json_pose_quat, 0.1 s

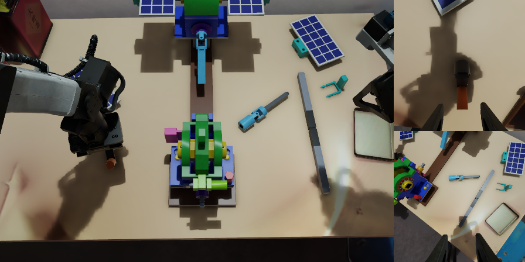R 318 -278 313, 35 37 -86, 58 -81 -11, 34. L 333 199 75, 5 1 -100, 22 -98 0, 46. Camera 12 -7 856, 41 0 -91, -1 -100 -1
{"right": {"position": [0.318, -0.278, 0.313], "rotation": [0.128, -0.923, -0.283, -0.230], "gripper": 0.034}, "left": {"position": [0.333, 0.199, 0.075], "rotation": [0.003, -0.994, -0.110, -0.027], "gripper": 0.046}}

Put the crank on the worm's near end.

{"right": {"position": [0.300, -0.280, 0.308], "rotation": [0.144, -0.931, -0.276, -0.193]}}
